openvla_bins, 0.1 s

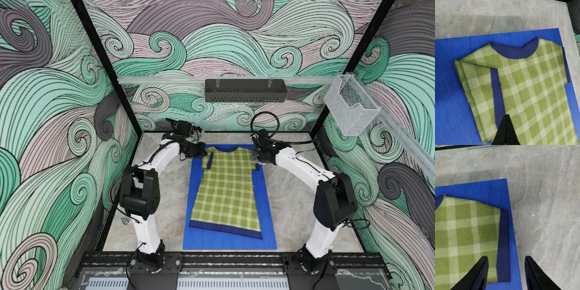R 209 58 921, 8 11 99, 99 9 -9, 41. L -58 43 924, 57 25 78, 82 -10 -57, 0. Camera 899, 0 -65 -76

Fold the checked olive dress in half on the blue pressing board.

128 129 129 127 129 128 114 128 128 128 128 128 128 0
